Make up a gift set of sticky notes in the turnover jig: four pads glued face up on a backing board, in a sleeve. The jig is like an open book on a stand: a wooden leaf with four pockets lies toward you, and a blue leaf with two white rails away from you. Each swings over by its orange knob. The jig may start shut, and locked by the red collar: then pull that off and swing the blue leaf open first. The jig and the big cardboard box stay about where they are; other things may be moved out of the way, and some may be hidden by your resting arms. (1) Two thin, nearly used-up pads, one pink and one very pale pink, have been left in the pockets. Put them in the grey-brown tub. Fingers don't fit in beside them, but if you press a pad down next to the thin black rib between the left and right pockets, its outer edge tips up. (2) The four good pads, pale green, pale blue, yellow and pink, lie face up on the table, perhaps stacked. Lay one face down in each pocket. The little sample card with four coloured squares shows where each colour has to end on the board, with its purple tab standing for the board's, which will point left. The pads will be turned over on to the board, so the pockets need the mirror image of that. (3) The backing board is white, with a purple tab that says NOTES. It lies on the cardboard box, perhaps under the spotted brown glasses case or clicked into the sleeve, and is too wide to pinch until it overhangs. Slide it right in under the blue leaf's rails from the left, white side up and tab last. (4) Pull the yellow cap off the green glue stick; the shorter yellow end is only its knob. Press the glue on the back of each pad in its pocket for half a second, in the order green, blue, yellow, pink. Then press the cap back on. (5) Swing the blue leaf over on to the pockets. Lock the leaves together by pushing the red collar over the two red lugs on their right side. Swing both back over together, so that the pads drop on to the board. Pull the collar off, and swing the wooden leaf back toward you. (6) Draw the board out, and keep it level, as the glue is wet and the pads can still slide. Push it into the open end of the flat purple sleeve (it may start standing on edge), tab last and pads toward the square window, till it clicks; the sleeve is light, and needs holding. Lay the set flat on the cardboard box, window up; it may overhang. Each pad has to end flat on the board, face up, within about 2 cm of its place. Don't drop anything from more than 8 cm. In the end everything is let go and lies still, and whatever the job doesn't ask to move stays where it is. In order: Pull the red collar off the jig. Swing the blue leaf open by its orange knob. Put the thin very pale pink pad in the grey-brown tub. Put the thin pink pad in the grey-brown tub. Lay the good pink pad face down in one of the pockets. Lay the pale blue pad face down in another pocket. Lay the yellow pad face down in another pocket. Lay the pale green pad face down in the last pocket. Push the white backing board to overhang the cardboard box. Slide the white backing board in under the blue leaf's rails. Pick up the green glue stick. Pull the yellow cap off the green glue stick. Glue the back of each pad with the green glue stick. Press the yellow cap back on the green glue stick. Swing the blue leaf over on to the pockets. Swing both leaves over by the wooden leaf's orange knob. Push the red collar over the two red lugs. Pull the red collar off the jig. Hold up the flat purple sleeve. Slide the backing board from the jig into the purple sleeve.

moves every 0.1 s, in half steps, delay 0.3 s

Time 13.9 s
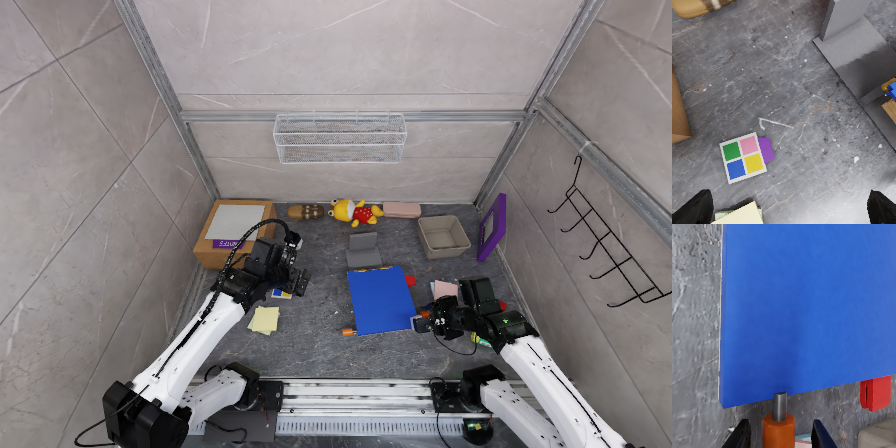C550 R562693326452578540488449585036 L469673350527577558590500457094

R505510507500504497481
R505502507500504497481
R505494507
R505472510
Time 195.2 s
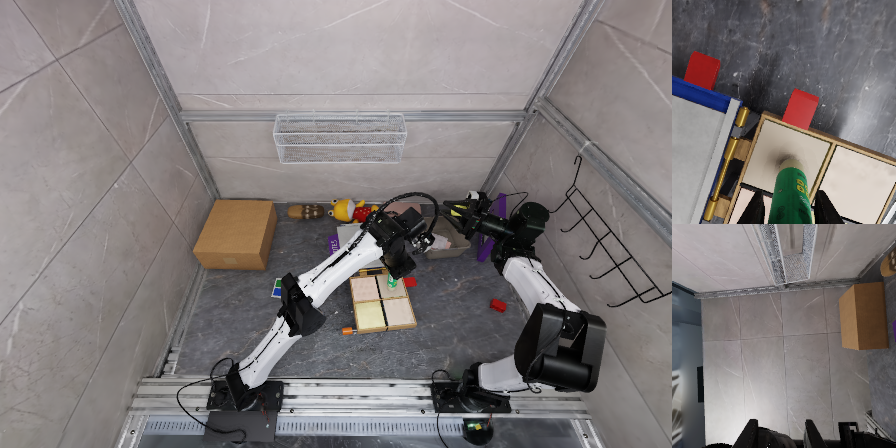C550 R572635377413495550491599493027 L546676351532594514542499409029

L500526503498500506490
L500522500498500506490
L498502493500500503490
L496482486501500499490
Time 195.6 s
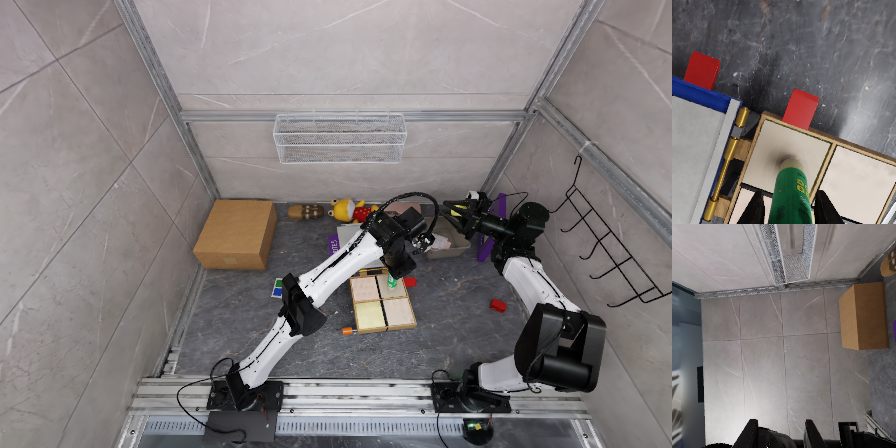C550 R572635377413495550491599493027 L546676351531594514542499409029

L503478449497500503490
L511474409496500507490
L513474389495500506490
L506476391496498504490
L491492420494494500490
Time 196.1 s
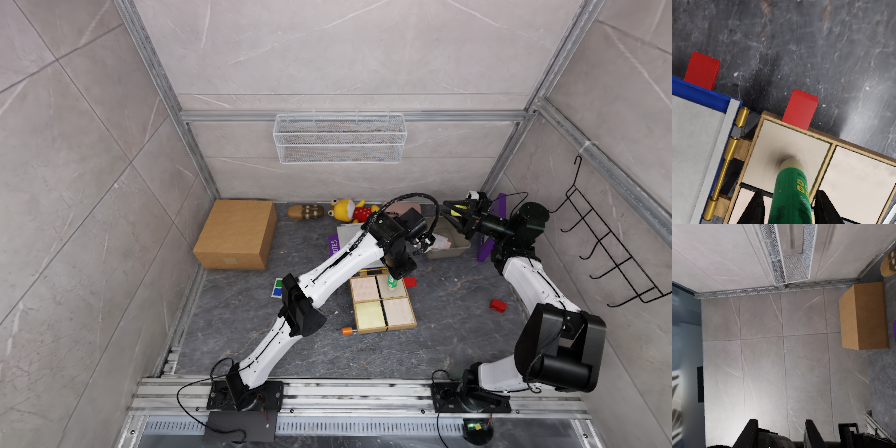C550 R572635377413495550491599493027 L546676351531594514543500409029

L486504437493494499490
L487510457493494496490
L489516464490496499490
L491524465487498502490
